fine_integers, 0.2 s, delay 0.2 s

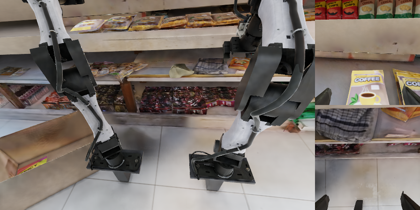R 278 -263 486, 48 -2 -88, -3 -100 1, 92. L 402 392 727, 99 12 -3, 12 -99 -3, 91. Camera -264 -36 736, 74 14 -66, 12 -99 -7
27804,-26257,48639,30317,-425,7702,9168,40228,39247,72683,-21873,-1034,-21095,9062

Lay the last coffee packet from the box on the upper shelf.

27817,-26242,48644,30319,-424,7710,9180,39377,39253,71920,-22355,-1288,-20997,9174
